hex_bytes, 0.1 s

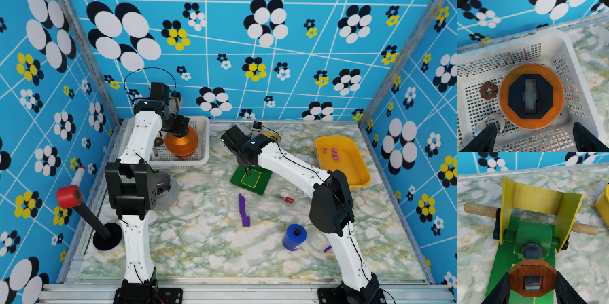R 121 739 587, 30 70 65, 95 -13 -29, 47. L -184 699 675, 14 83 54, 97 0 -25, 83. Camera 876, 2 78 62, 100 -2 0

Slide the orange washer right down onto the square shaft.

802808816800800800F7F80080080080080080015C
